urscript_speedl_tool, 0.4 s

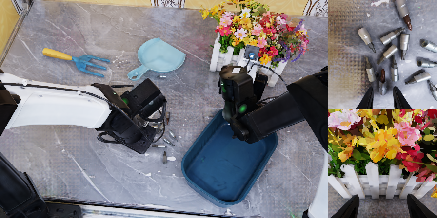R 215 635 517, 31 29 91, 95 -2 -32, 67. L -68 705 341, 13 97 20, 86 -1 -51, 29. Camera 726, -1 85 53, 100 1 0

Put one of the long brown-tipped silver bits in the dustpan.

speedl(in_tool([0.002, -0.001, 0.001, 0.00, 0.01, 0.01]), a=5) # right
rq_move(70) # right
speedl(in_tool([-0.002, 0.000, 0.013, 0.00, 0.00, 0.00]), a=5) # left
rq_move(176) # left
